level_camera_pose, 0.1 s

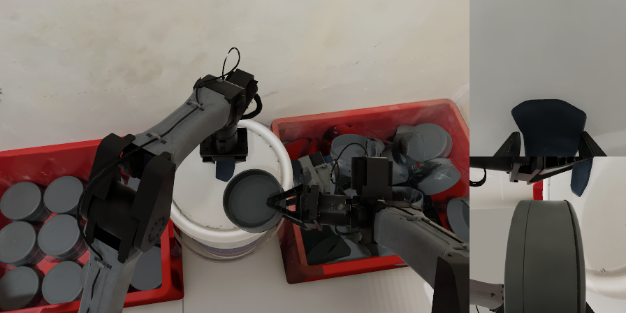R 80 630 201, -93 32 18, 33 94 3, 43. L -24 705 338, 0 100 -1, 100 0 2, 48. Camera 718, 0 90 44, 100 0 0
R520657300407532518533594503043 L494676335500600499600500502048

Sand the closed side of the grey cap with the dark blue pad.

R520657300407532518533594502000 L494676335500600499600500502004
